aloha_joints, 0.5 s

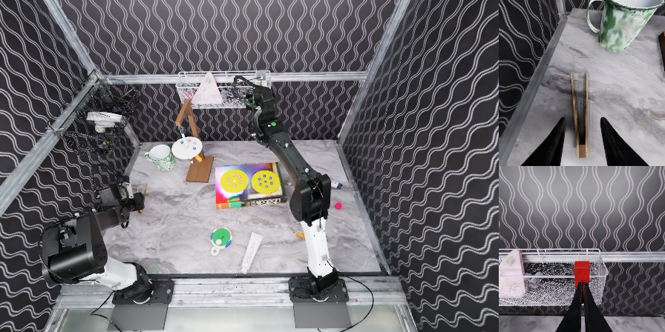R joints 24 126 130 -3 23 0, 613 -109 420, 100 1 3, 1 -100 -1, 4. L joints 24 86 33 10 10 8, 352 426 61, 72 13 -68, 18 -98 0, 45. Camera -126 -70 867, 63 0 -78, -1 -100 -1
[0.411, 1.509, 0.574, 0.177, 0.176, 0.136, 0.50, 0.418, 2.198, 2.275, -0.056, 0.398, -0.005, 0.05]

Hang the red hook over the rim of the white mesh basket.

[0.411, 1.509, 0.574, 0.177, 0.176, 0.136, 0.50, 0.398, 2.384, 2.599, -0.238, 0.389, -0.014, 0.00]
